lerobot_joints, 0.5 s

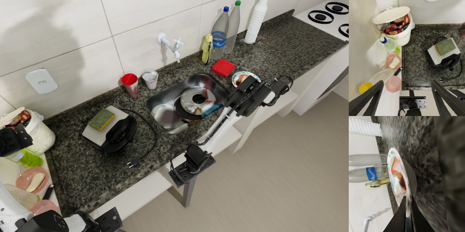R joints -85 136 93 -8 -49 44, 171 -762 171, 78 -35 -52, -49 17 -86, 8. L joints 12 76 99 -83 7 11, 275 271 450, 50 -1 -86, 0 -100 1, 94. Camera -211 -8 967, 49 -30 -82, -55 -84 -1
{"right_j1.pos": -85.3, "right_j2.pos": 135.8, "right_j3.pos": 92.5, "right_j4.pos": -8.4, "right_j5.pos": -48.6, "right_j6.pos": 44.3, "right_grip.pos": 8, "left_j1.pos": 12.2, "left_j2.pos": 76.1, "left_j3.pos": 98.7, "left_j4.pos": -83.2, "left_j5.pos": 6.5, "left_j6.pos": 10.7, "left_grip.pos": 100}

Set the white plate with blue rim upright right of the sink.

{"right_j1.pos": -85.5, "right_j2.pos": 135.8, "right_j3.pos": 92.2, "right_j4.pos": -6.9, "right_j5.pos": -47.7, "right_j6.pos": 44.9, "right_grip.pos": 0, "left_j1.pos": 12.2, "left_j2.pos": 76.1, "left_j3.pos": 98.7, "left_j4.pos": -83.2, "left_j5.pos": 6.5, "left_j6.pos": 10.7, "left_grip.pos": 100}
